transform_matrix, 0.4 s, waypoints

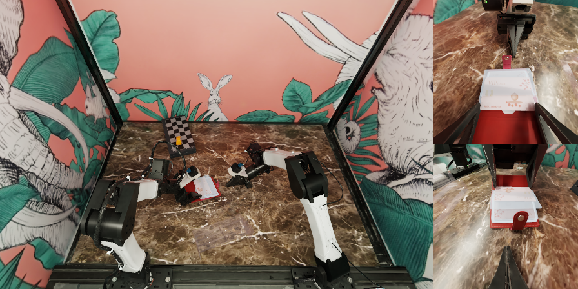R 360 -1 12, -32 84 -44, 94 35 -1, 0. L 324 144 49, 28 -75 -60, -93 -38 3, 84. Camera -124 67 878, 64 -1 -77, 0 -100 2
right matrix: -0.148 0.936 -0.320 0.360 0.418 0.353 0.837 -0.001 0.896 -0.010 -0.444 0.012; gripper: 0.000
left matrix: 0.251 -0.925 0.284 0.324 -0.542 -0.377 -0.751 0.144 0.802 0.035 -0.596 0.049; gripper: 0.084

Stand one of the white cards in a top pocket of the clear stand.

right matrix: -0.153 0.939 -0.309 0.363 0.413 0.344 0.843 -0.002 0.898 0.001 -0.440 0.018
left matrix: 0.213 -0.933 0.290 0.328 -0.517 -0.360 -0.777 0.145 0.829 0.016 -0.559 0.065; gripper: 0.082
